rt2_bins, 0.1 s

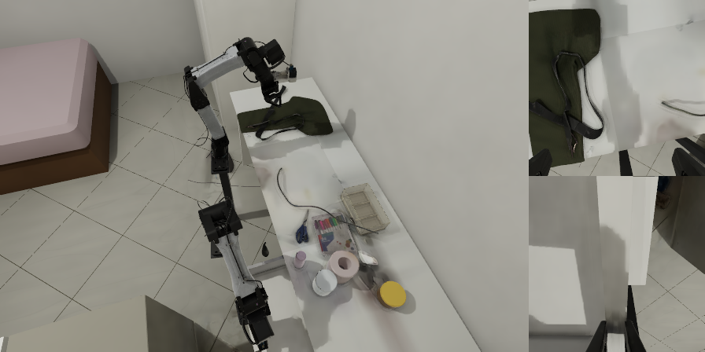R 111 -514 3, 2 0 -100, -98 -19 -2, 16. L 279 244 302, 45 -2 -89, -2 -100 1, 95. Camera 133 -652 1061, 6 56 -83, 99 -10 0

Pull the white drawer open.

0 117 126 128 127 128 128 249 128 128 128 128 128 128 0
